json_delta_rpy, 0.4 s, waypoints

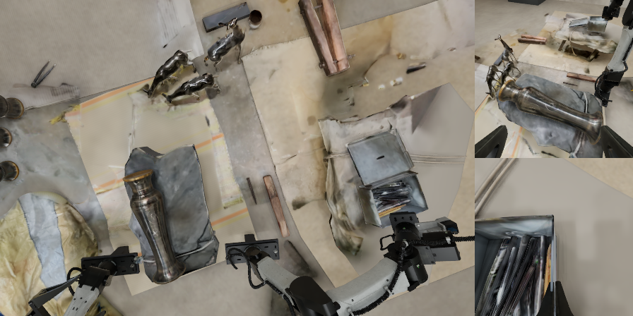R 156 -754 105, 13 -57 -81, -97 -23 0, 2. L 128 121 319, 42 -77 -48, -88 -47 -1, 93. Camera 449 -213 849, -8 -4 -100, -8 -100 4

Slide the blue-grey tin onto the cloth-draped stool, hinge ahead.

{"right": {"position": {"x": -19.7, "y": -47.2, "z": 9.6}, "rotation": {"roll": -9.4, "pitch": -2.4, "yaw": -6.7}, "grip": 0.00}, "left": {"position": {"x": -0.6, "y": -0.7, "z": 0.2}, "rotation": {"roll": 0.0, "pitch": -0.2, "yaw": -0.4}, "grip": 1.00}}
